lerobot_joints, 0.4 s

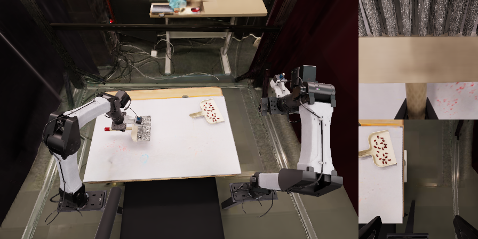R joints -13 77 96 -85 -5 -12, 269 -446 310, 42 0 -91, 0 -100 1, 95. L joints -24 120 91 -62 -1 66, 354 242 51, -2 2 -100, -100 1 2, 20. Camera -131 -48 920, 52 -2 -85, -5 -100 -1
{"right_j1.pos": -12.9, "right_j2.pos": 76.9, "right_j3.pos": 96.3, "right_j4.pos": -85.1, "right_j5.pos": -5.1, "right_j6.pos": -12.5, "right_grip.pos": 100, "left_j1.pos": -24.1, "left_j2.pos": 120.3, "left_j3.pos": 90.6, "left_j4.pos": -62.1, "left_j5.pos": -0.5, "left_j6.pos": 66.0, "left_grip.pos": 21}

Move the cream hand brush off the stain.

{"right_j1.pos": -11.5, "right_j2.pos": 77.7, "right_j3.pos": 95.2, "right_j4.pos": -83.8, "right_j5.pos": -5.9, "right_j6.pos": -14.6, "right_grip.pos": 62, "left_j1.pos": -21.5, "left_j2.pos": 127.0, "left_j3.pos": 94.1, "left_j4.pos": -58.4, "left_j5.pos": -0.2, "left_j6.pos": 64.2, "left_grip.pos": 0}
